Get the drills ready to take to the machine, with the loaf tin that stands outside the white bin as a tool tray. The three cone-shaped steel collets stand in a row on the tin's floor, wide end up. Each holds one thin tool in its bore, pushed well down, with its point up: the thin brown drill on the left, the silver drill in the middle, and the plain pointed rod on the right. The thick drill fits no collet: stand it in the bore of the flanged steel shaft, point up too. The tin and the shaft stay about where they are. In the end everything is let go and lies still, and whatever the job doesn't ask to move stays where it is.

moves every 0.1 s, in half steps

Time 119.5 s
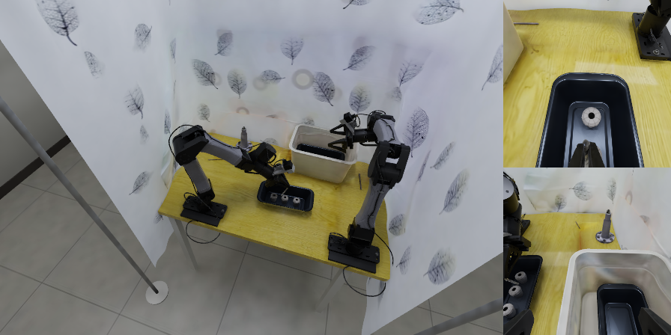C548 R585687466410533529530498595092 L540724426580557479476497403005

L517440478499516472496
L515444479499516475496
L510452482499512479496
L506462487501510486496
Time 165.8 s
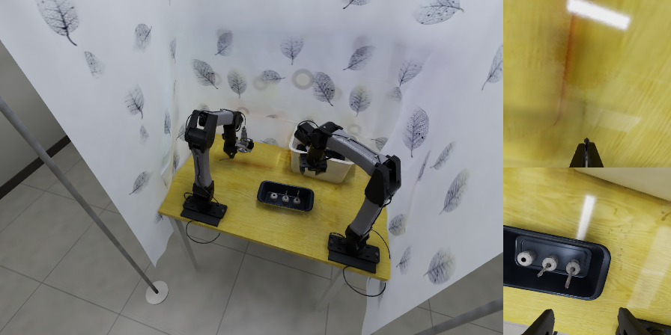C548 R559703427500598518600500495056 L474736483502600498496498400004

L548456418480506479498
L550458417479504478498
L554460415478504476498
L563456405479506473498
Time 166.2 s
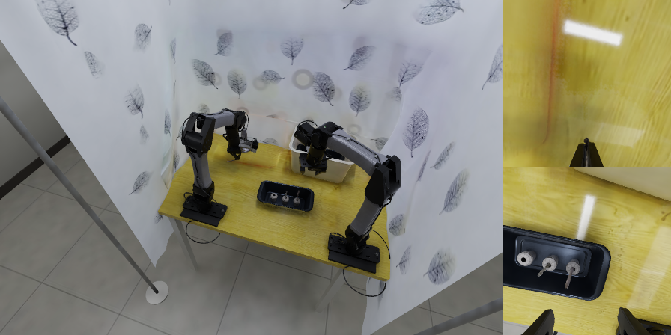C548 R559703427500598518600500495056 L483731476514599495491497400004

L548460418482504478498
L548460421481504477498
L551462419480502475498
L559460409479506473498
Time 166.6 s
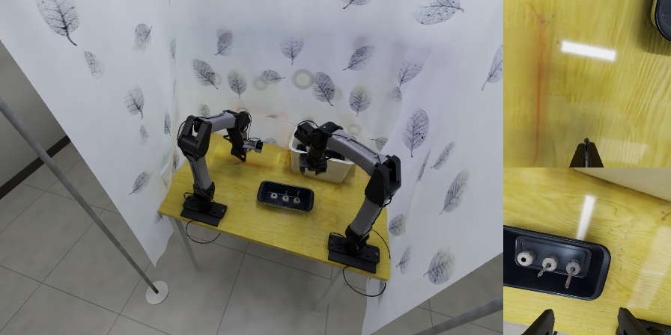C548 R559703427500598518600500495056 L491727468525596492486495401004

L549464423482504478498
L552462428483504476498
L556462428483502473498
L568458423484506470498
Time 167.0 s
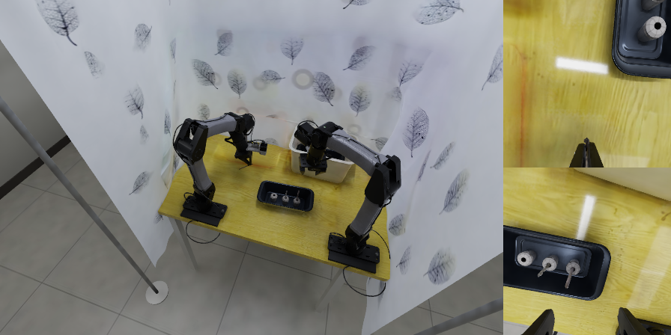C548 R559703427500598518600500495056 L498724458535593486481493402004

L558460438488504472498
L559458443488502472498
L562458441488504470498
L572452430486506466498
